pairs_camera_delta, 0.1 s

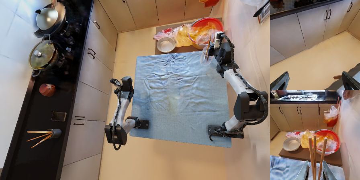R 507 -309 836, 2 -81 59, 96 -15 -24, 25. L -130 -37 1014, -53 -27 80, 54 -84 7, 93. Camera 1060, -29 -26 -92

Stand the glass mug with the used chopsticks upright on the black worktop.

R: position x=-7 y=+12 z=-30 rotation rx=+0.7 ry=+0.0 rz=-0.8 grip=+1 | L: position x=+34 y=-12 z=+0 rotation rx=+1.4 ry=-0.5 rz=+5.5 grip=+1
